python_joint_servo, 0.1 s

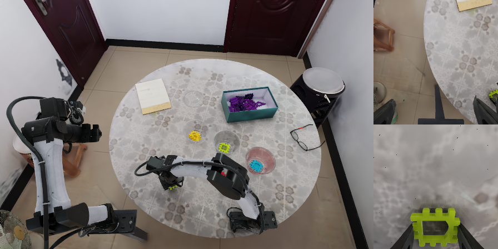R joints 65 119 82 -49 4 38, 174 47 19, 9 4 -100, 46 -89 1, 50. L joints 13 77 99 -85 7 10, 271 356 319, 47 -1 -88, 2 -100 3, 92. Camera -136 -34 980, 56 0 -83, -2 -100 -2
right.servo_j([1.143, 2.074, 1.428, -0.862, 0.074, 0.664])
right.gripper.move(0.050)
left.servo_j([0.233, 1.346, 1.734, -1.490, 0.129, 0.180])
left.gripper.move(0.092)

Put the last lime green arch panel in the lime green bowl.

right.servo_j([1.139, 1.996, 1.514, -0.957, 0.075, 0.660])
right.gripper.move(0.037)
